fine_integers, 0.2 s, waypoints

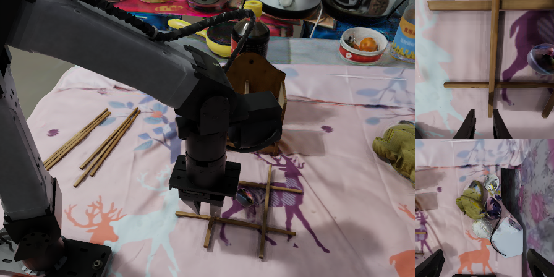R 278 -354 297, 43 0 -90, 1 -100 0, 93. L 114 72 50, -1 0 -100, 1 -100 0, 22. Camera -238 1 554, 71 14 -69, 19 -98 0
27790,-35375,29726,30624,178,6979,9320,11416,7237,4973,-31390,-106,196,2221

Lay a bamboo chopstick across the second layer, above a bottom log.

27794,-35362,29738,30625,184,6987,9320,12534,14566,5568,-31453,1267,44,2328
